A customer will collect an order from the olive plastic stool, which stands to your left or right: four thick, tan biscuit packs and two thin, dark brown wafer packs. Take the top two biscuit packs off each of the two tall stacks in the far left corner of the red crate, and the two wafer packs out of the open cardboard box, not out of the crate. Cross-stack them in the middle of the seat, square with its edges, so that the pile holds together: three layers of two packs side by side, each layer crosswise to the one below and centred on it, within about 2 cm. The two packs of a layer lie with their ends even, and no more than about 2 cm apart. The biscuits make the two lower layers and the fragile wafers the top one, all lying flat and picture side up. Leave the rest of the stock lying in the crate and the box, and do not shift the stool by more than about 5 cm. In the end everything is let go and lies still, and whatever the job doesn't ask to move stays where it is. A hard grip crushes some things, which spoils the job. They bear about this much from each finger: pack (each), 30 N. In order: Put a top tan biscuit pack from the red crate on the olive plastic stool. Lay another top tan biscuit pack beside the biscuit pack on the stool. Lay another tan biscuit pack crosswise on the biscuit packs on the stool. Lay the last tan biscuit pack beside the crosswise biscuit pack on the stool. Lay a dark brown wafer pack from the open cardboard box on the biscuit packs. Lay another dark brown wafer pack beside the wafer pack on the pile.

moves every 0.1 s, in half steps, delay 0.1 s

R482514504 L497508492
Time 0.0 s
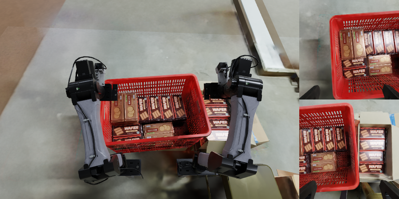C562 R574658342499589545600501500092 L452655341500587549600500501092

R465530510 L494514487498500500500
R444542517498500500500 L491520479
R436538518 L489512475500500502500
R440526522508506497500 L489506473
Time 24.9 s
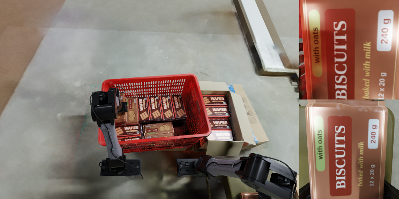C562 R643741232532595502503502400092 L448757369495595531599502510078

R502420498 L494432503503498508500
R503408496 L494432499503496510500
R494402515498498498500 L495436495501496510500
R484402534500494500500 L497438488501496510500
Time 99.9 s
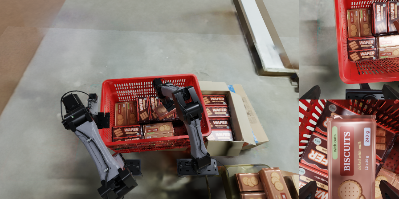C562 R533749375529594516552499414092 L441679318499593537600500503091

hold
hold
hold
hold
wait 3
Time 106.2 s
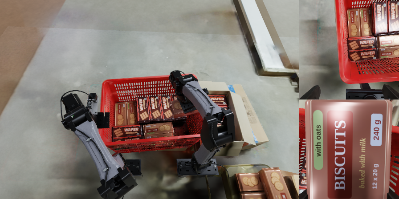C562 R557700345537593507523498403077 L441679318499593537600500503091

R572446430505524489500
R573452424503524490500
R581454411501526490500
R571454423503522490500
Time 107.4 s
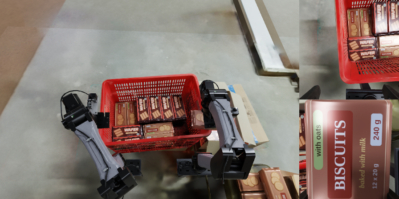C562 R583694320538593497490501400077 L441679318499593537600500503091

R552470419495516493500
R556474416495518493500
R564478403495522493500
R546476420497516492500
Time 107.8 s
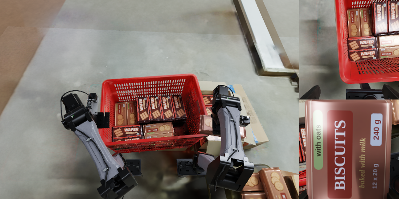C562 R592693310537592492478500402077 L441679318499593537600500503091

R541478424497514492500
R545480424497516494500
R555484410497522494500
R542482432499516494500
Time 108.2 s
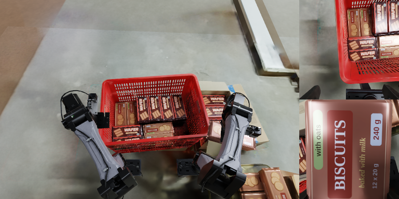C562 R599692298535592485466498406077 L441679318499593537600500503091

R539484443503512494500
R543486442503516494500
R553488429505524493500
R540484447505516491500
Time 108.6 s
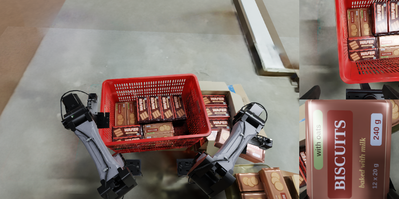C562 R606693288532592479454495411077 L441679318499593537600500503091

R538486451505514491500
R544488448507518491500
R552490435507526491500
R556494430505530491500
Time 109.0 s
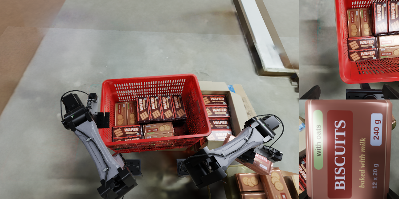C562 R612694278528593476442496418077 L441679318499593537600500503091

R556498434503530492500
R554494445505526489500
R555492443504530487500
R556490436504536485500
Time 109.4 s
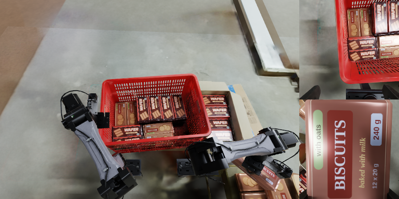C562 R618698267520594472430493429077 L441679318499593537600500503091

R550484449502530486500
R552480447502534484500
R555478443502540482500
R554484435502550482500
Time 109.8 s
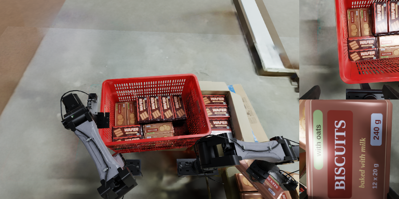C562 R622701259512594470420492441077 L441679318499593537600500503091

R548490431502558482500
R538490437499558480500
R533488439499560480500
R525488444497562480500
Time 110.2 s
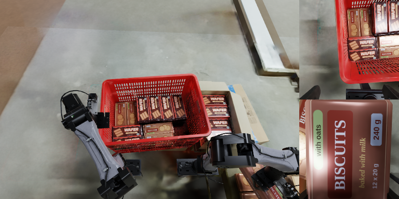C562 R626706250504595469407492463077 L441679318499593537600500503091

R520490447498562482500
R513508458496554484500
R510520466496544484500
R509524475494534485500
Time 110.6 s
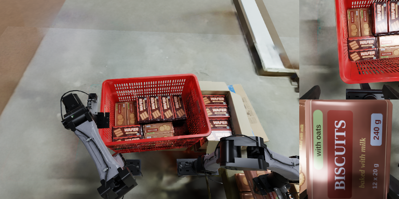C562 R628710245499595469401494486077 L441679318499593537600500503091

R503526479495524489500
R504524481495518491500
R508516483495514489500
R508510483495512489500
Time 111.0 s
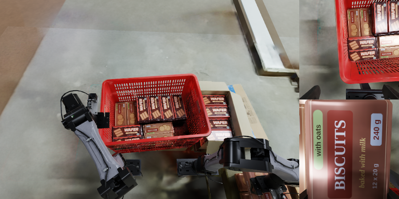C562 R628717245498595470400495491077 L441679318499593537600500503091

R506506485495510491500
R506502485495510491500
R506504485495510493500
R504502485495510493500
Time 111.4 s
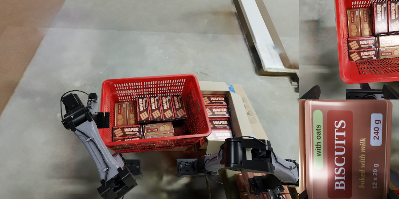C562 R628720244499595469400497492077 L441679318499593537600500503091

R504502485495510495500
R502496486495510495500
R502492486495510493500
R502488486495510493500
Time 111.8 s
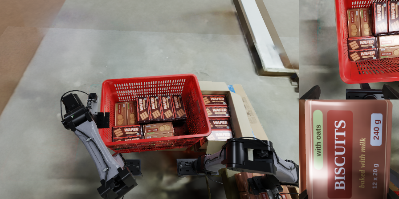C562 R628723244499595469400497492077 L441679318499593537600500503091

R500486486495510495500
R502482486495510495500
R502482486495510495500
R502484488495508495500
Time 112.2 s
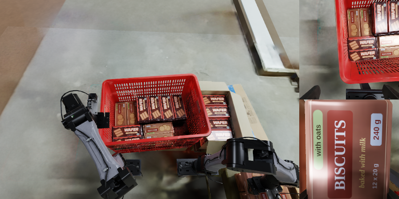C562 R628723244499595469400497494077 L441679318499593537600500503091

R503484490495506495500
R503484492496504497500
R503484492496502497500
R503484494
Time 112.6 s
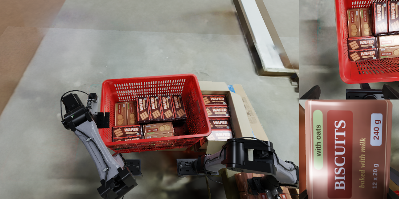C562 R628723243499595468400498496077 L441679318499593537600500503091

R503486496
R504488498
R502492500
hold
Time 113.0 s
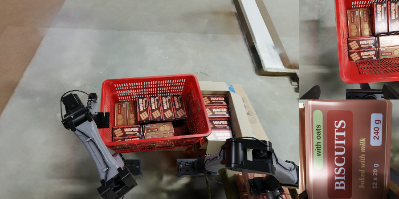C562 R629721242501594467400500497077 L441679318499593537600500503091

R496500502
R496502502
hold
hold
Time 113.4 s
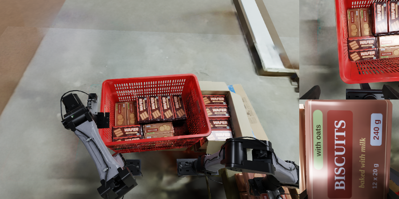C562 R629721243500594467400499497077 L441679318499593536600500503091

hold
R512502498500500498500
R524502495
R520516496
R512534498500500502500
R502548500
R502554500
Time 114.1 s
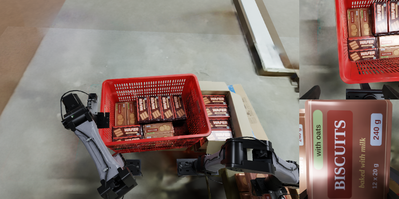C562 R631720242502594467400501497077 L441679318499593536600500503091

R500550502
R498544502
R498538502
R496536502
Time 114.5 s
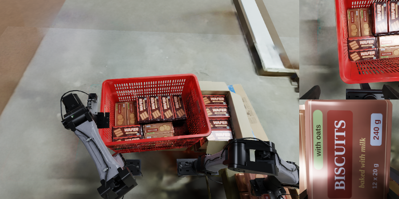C562 R631722242502594467400501497077 L441679318499593536600500503091

R496536502
R494536503
R494534503
R494528503
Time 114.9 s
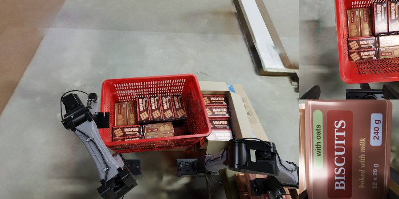C562 R631725242501594467400500497077 L441679318499593536600500503091

R498514500500500502514
R502504500500500498509
hold
R498502502
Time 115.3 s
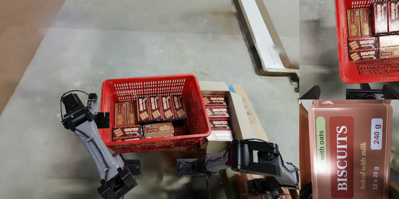C562 R631726241501594466400500497086 L441679318499593536600500503091

R494504503
R495504505
R495504505
R497490504
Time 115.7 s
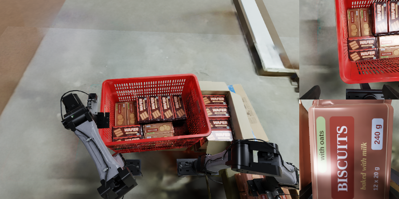C562 R631727241501594466400500497086 L441679318499593536600500503091

R498480502
R499468504
R498458502
R502448502
R504440501
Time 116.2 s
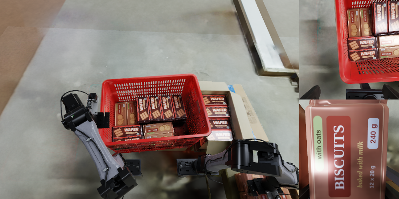C562 R630725242499594466400498497086 L441679318499593536600500503091

R502430504
R500422502
R494412529502492500506
R489406556502484500507
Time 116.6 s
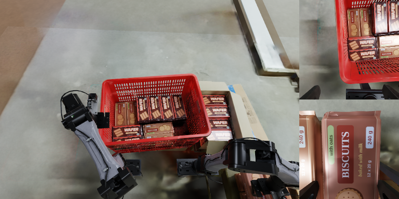C562 R632717241501594466400500497088 L441679318499593536600500503091

R482426581502476502500
R477448592502472504500
R475468592502472504500
R476478564502482504500
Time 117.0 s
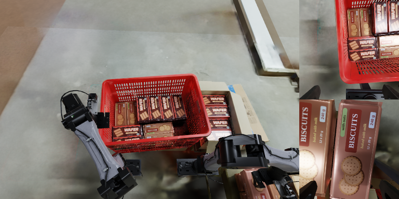C562 R632709255507594467402501481092 L441679318499593536600500503091

R474488564501482504500
R470496568501480504500
R470500582501474504500
R476496562500480502500
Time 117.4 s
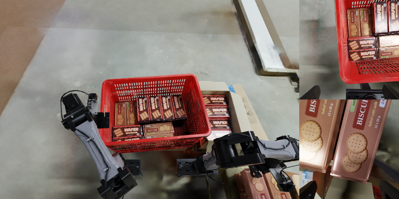C562 R630709268511594468406500467092 L441679318499593536600500503091

R477496557500482502500
R476500564500482502500
R476504578500476502500
R479502559500482502500
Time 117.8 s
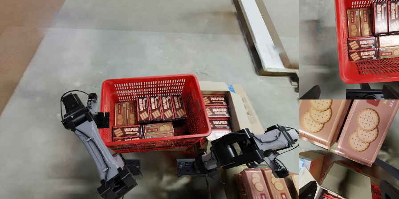C562 R628710279515594470411500455092 L441679318499593536600500503091

R481506555500484502500
R481512561500482502500
R481518577498476502500
R487516560498480502500
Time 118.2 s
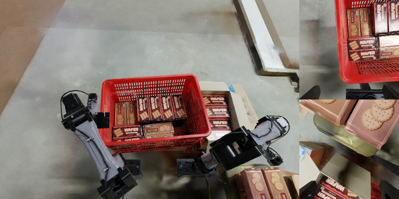C562 R626711290519594473417500444092 L441679318499593536600500503091

R491520558498482502500
R494520563500480500500
R494524579500476500500
R496518565500480498500
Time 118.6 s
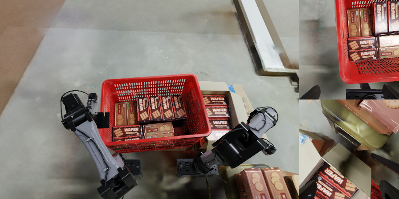C562 R623715300520594474425498434092 L441679318499593536600500503091

R500518564502482498500
R503516572503480496500
R501520587502474498500
R505510572503480496500
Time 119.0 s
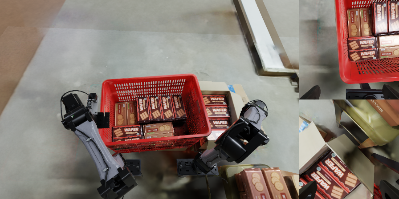C562 R621720310522594476434496425092 L441679318499593536600500503091

R509510573505480495500
R508512580505478495500
R504520594504472498500
R504514576504476498500
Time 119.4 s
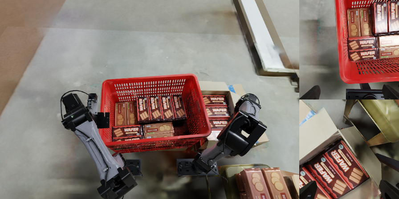C562 R620723321525594479443498418092 L441679318499593536600500503091

R505514574504476498495
R504516580504474498495
R502524596502468498492
R500520577502472498494
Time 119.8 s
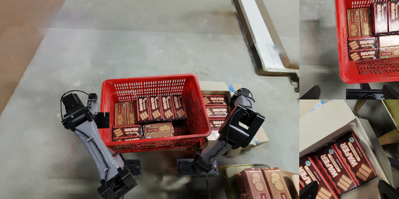C562 R619727332528594483452498412085 L441679318499593536600500503091

R501520574502472498500
R504522576502472500500
R502530593502466500500
R500524577502472500500
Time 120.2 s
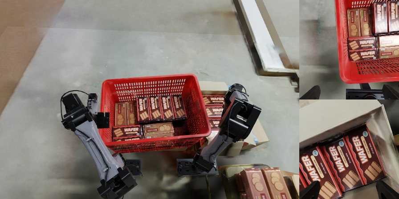C562 R619732342530594486463498407082 L441679318499593536600500503091

R497526575502470500500
R500530579504470499500
R498540593504466499500
R495532575502472500500
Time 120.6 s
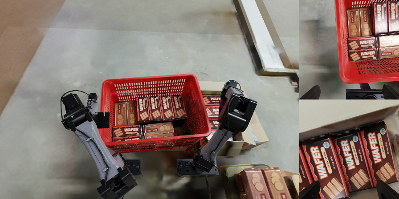C562 R618738351532594490476498403082 L441679318499593536600500503091

R495536571502470502500
R497540569504470501500
R497546573504470501500
R494546567504472501500
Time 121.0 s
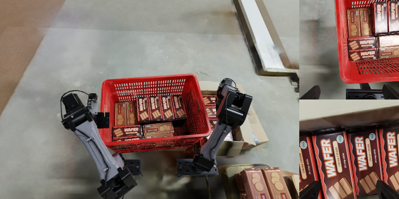C562 R617744359533594493487498401082 L441679318499593536600500503091

R495542555504476501500
R497536543504482503500
R498532534504486503500
R496528533504488503500
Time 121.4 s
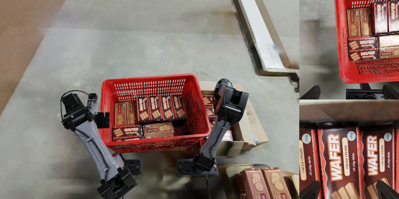C562 R617750363534594495494497400082 L441679318499593536600500503091

R496524529506490503500
R496524529506490503500
R493524527504490503500
R491528523503490506500
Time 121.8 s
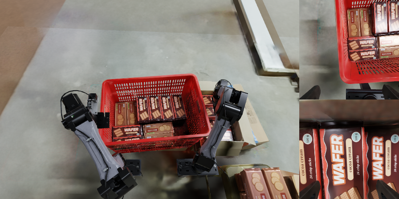C562 R618753364535594497495499400082 L441679318499593536600500503091

R490528519503490506500
R491520521503492506500
R491514521502492504500
R490512517503492506500
